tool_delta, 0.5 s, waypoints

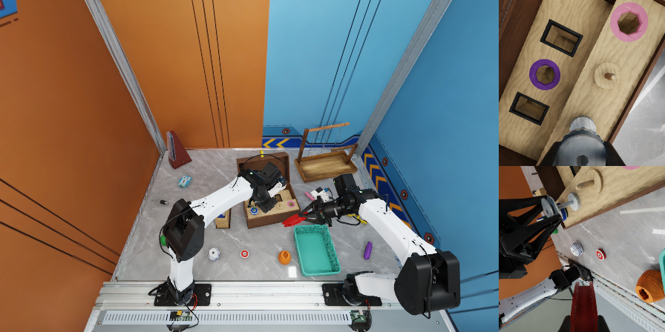R 193 702 352, -83 56 5, 52 80 -29, 19. L 67 748 429, 27 94 20, 61 0 -79, 33. Camera 879, -1 76 65, 100 1 0

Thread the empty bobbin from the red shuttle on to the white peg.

R500500500500500500481 L495501516500502500467
